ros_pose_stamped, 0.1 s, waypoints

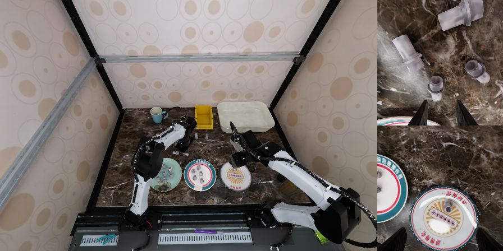R 251 -177 147, 35 14 -93, 36 -93 0, 80. L 367 86 49, 7 -5 -100, 83 -56 9, 33. Camera -107 76 877, 62 -1 -78, -2 -100 0
right_pose: {position: {x: 0.2507, y: -0.1768, z: 0.1471}, orientation: {x: -0.964, y: -0.181, z: -0.190, w: 0.036}}
right_gripper: {position: 0.0797}
left_pose: {position: {x: 0.3665, y: 0.0860, z: 0.0493}, orientation: {x: 0.882, y: 0.470, z: 0.021, w: 0.037}}
left_gripper: {position: 0.0330}

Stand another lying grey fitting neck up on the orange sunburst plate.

right_pose: {position: {x: 0.2512, y: -0.1763, z: 0.1474}, orientation: {x: -0.965, y: -0.177, z: -0.192, w: 0.037}}
right_gripper: {position: 0.0800}
left_pose: {position: {x: 0.3645, y: 0.0869, z: 0.0475}, orientation: {x: 0.882, y: 0.469, z: 0.015, w: 0.033}}
left_gripper: {position: 0.0340}
